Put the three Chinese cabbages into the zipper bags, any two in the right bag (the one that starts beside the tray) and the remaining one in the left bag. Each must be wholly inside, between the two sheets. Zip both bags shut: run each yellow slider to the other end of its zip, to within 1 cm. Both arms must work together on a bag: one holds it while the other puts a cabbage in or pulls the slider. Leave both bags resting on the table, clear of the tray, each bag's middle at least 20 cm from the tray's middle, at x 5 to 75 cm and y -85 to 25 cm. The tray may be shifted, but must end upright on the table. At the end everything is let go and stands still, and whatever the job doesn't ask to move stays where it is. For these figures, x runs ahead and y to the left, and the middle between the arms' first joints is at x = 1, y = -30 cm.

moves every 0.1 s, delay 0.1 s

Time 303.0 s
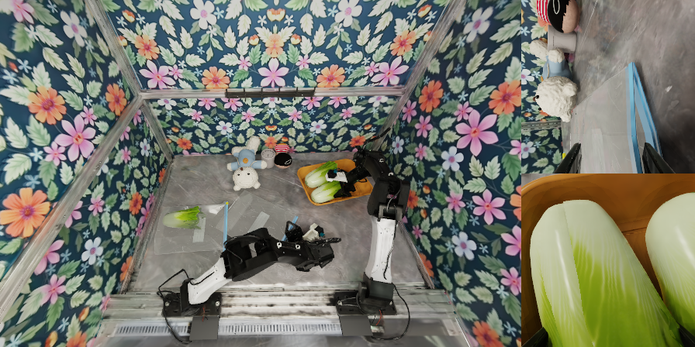C550 R583707398443582500497497600083 L528710353478537590535589472048

R498508500 L491499501502493493500
R499507499 L493498500501496498500
R500505498 L495498499
R500503498 L496498500
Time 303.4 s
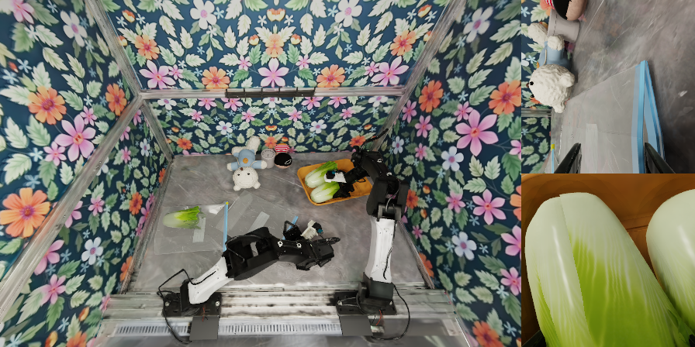C550 R582708398444583500496497600083 L527710353476537590542587475048

R500501498 L497498500
L499498500
hold
hold
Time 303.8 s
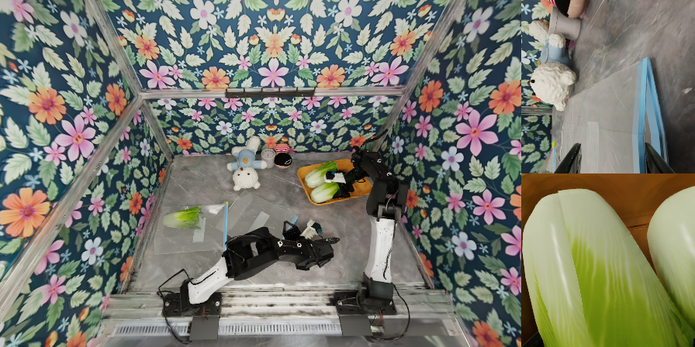C550 R582709398444583500496497600083 L527710353475537590541588476048

hold
hold
hold
hold
